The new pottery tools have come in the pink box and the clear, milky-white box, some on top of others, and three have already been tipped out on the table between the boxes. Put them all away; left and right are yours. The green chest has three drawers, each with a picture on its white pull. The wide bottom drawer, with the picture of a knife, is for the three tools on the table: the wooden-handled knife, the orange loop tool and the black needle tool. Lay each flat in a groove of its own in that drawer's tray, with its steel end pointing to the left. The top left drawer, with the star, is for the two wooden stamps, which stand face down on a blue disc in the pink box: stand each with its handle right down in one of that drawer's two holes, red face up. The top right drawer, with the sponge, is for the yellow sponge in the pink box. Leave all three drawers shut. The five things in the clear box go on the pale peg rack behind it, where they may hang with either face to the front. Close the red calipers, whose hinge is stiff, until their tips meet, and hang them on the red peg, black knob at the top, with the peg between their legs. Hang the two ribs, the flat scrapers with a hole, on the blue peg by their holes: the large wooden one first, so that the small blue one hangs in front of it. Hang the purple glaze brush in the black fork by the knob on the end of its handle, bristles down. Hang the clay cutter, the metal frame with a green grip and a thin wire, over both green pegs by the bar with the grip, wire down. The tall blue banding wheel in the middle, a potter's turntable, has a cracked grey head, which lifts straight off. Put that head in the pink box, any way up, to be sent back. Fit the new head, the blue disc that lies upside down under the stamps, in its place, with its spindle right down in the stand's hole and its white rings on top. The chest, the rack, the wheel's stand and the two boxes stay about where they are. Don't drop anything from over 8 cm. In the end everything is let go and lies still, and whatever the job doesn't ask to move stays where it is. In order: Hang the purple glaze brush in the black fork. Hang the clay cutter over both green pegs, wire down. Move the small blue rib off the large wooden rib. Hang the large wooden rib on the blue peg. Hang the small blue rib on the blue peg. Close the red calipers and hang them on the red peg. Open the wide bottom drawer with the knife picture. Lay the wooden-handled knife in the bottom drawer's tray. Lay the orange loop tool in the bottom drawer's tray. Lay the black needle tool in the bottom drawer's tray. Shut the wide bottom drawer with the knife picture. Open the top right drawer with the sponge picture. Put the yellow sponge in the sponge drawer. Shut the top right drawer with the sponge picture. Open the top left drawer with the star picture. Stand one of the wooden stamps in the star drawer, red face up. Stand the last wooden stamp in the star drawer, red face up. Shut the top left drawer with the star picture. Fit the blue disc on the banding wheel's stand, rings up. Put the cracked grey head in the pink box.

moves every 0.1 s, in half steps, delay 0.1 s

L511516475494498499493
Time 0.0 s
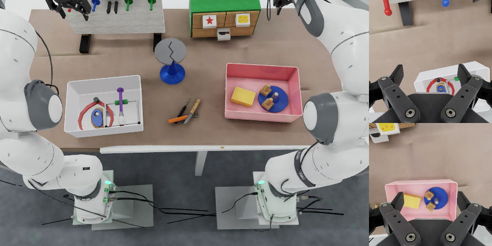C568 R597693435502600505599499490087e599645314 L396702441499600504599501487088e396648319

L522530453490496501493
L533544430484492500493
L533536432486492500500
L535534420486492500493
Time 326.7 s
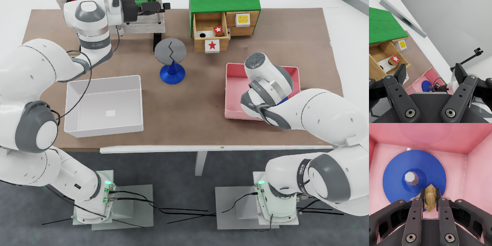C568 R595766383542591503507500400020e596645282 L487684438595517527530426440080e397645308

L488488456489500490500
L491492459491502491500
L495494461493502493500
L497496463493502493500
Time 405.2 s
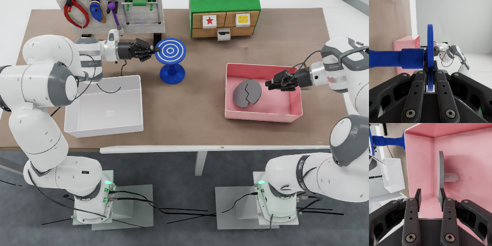C568 R586747392418556507556583495034e610644292 L474735430600498499498400500010e399657341

R502504502
R502504502
R502504502
R502504502
R502504502
R502504502
R502504502
R502504502
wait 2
R501498504
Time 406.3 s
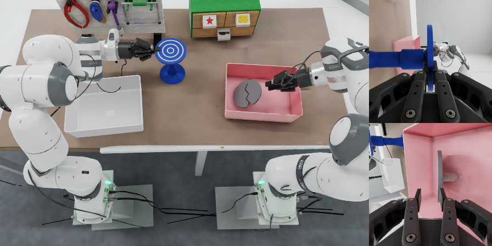C568 R586748392418556507556583495034e610644292 L474735430600499499499400500010e399657341

R501496504
R499496504
hold
hold
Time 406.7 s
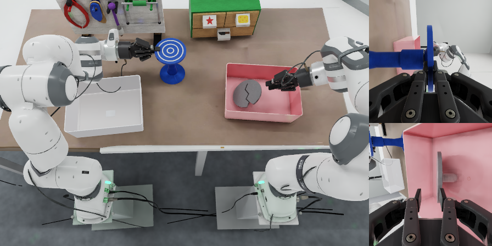C568 R586747392418557507556582495034e610644293 L474735430600499499499400500010e399657341

hold
hold
L500500498500500500530
L500500498500500500530
L500500498500500500530
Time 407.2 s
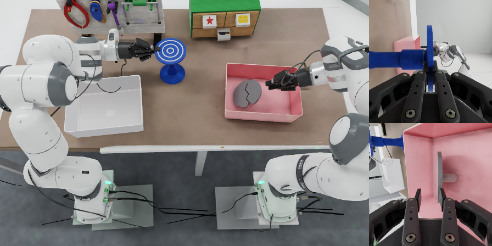C568 R586747392418557507556582495034e610644293 L474735430600499499499400500016e399657341

L503498492500502498519
L508498487498504498505
L508498485
L508498487
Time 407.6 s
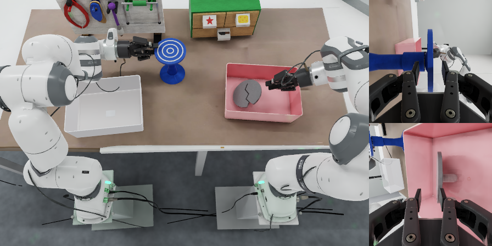C568 R586747392418557507556582495034e610644293 L473735431600500500500400499040e399657341

L506500489
L503500490
L501502492
L499504494
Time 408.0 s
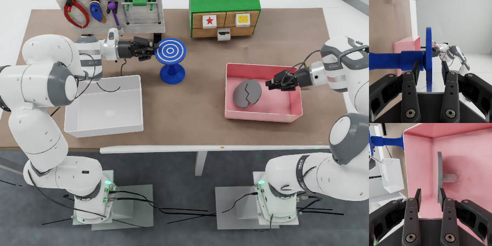C568 R586747392418557507556582495034e610644293 L474734431600499499499400499040e399657341

L499504496
L498504498
hold
hold
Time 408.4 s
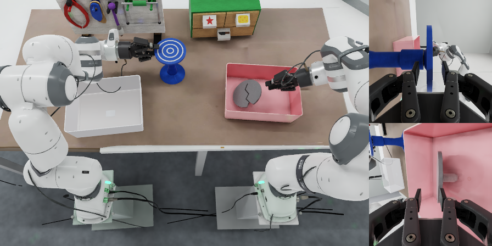C568 R586747392418556507556583495034e610644293 L474735430600498499498400500040e399657341

hold
R514474502500500502509 L476498499
R526446501500500502509 L456496498
R530444502500500500509 L452496498
R533428498498502498514 L444494495
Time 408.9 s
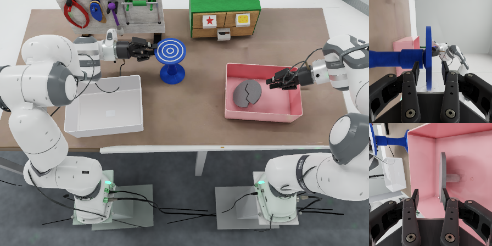C568 R587744393417555507555584497043e610644293 L471734430600498499498400500040e398657341

R530418490496502497514 L441490492
R524420485495502495513 L446488493
R523402481497502496516 L448448493502502502515
R525390479497504496513 L454408496501502504515
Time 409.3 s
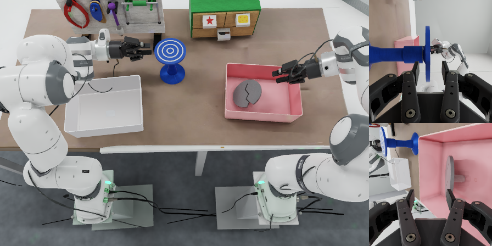C568 R590734395416554506554584497057e610644291 L464733431600497499497400500041e396657340

R519412476497504496514 L464396495501502504529
R515442476497504494506 L473404494501502506517
R509474475497504494500 L481428493501502506514
R505492476497504494500 L485452494
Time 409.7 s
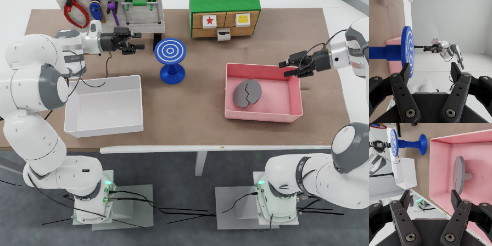C568 R592723395416554506554584498070e610644286 L459720431600497500497400500069e395654334

R505498478495504495500 L486468496
R505498478495504495500 L486478496
R503496480 L486480496
R500494484 L486478498
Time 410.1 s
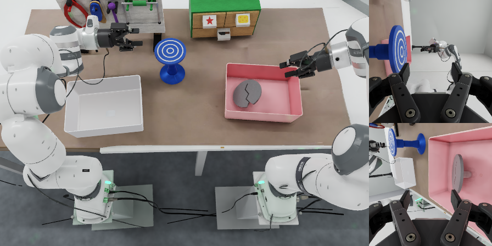C568 R593723394417555506555583496070e610645285 L458715431600497500497400501070e395652331

R500494488 L486476498
R499498494 L488474498
L488480498
R499504504 L490486497
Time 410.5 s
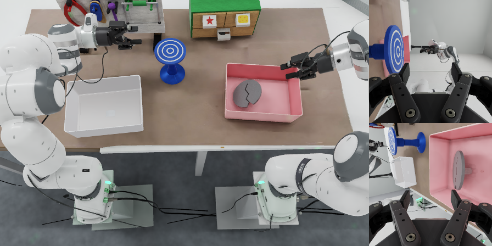C568 R593721392417556506555583495070e610645281 L457712431600497500497400501070e395652330

R501506508 L490492497
R503506508 L490494497
R501504508 L490496497
R501504506 L490496497
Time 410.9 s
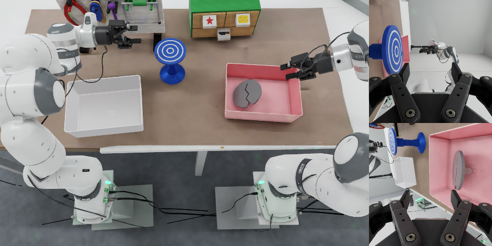C568 R593722392417556507555583495070e610645281 L457712431600497499497400501070e395651329

R499504506 L492494499
R499504506 L498494500
R499504504
R499502504 L504500499
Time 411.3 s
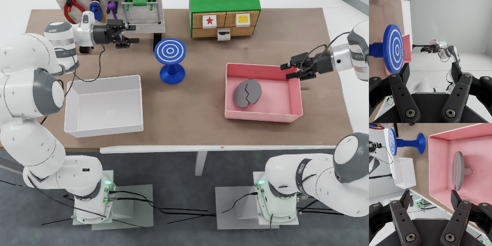C568 R593722392417556507556583495070e610645281 L456711431600499499499400500070e394651329

R499502504 L504504501
R499502504 L502504502
R499502504 L500504502
R499502504 L500504502
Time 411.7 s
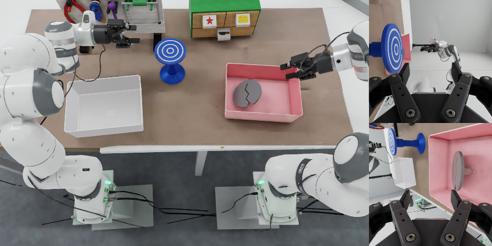C568 R593722392417556507556583495070e610645281 L456710430600499498499400500070e394651328

R501502504 L500504502
R501500504 L500504502
R501498504 L500504502
R501496504 L500504502
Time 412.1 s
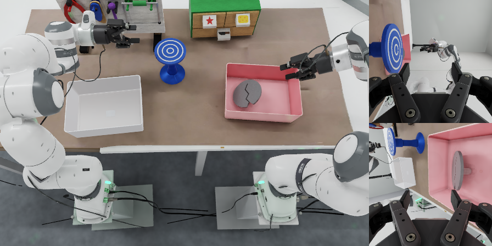C568 R593722392417556507556583494070e610645282 L456710430600499498499400500070e394651328

R501496504 L500504502
L500504502
L500504502
L502504502
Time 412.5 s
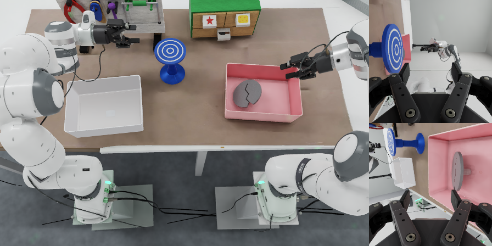C568 R593722393418556507556583494070e610645282 L456711430600499498499400500070e394651328

hold
hold
hold
hold
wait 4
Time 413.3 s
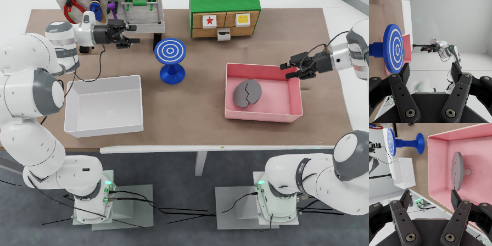C568 R593722393418556507556583494070e610645282 L456711430600499499499400500070e394651329

hold
hold
hold
hold
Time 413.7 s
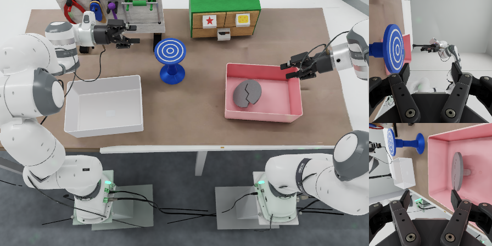C568 R593722393418556507556583495070e610645282 L456711430600499499499400500070e394651329

done
